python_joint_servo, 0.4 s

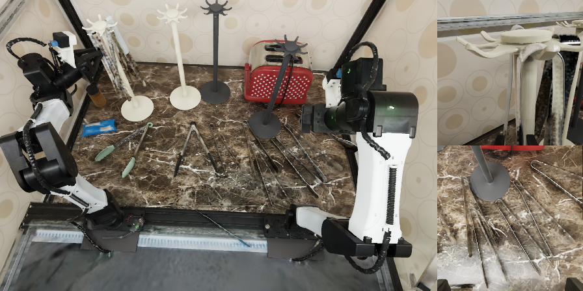R joints 1 68 102 -94 1 0, 212 -303 340, 49 1 -87, 2 -100 0, 91. L joints 25 91 62 32 59 0, 452 359 325, 83 -55 3, -55 -83 -4, 15. Camera -158 -40 862, 48 0 -88, 4 -100 2
right.servo_j([0.020, 1.189, 1.784, -1.646, 0.011, 0.003])
right.gripper.move(0.091)
left.servo_j([0.438, 1.594, 1.091, 0.565, 1.024, -0.001])
left.gripper.move(0.015)

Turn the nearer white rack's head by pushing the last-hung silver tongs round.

left.servo_j([0.411, 1.552, 1.051, 0.556, 0.936, -0.042])
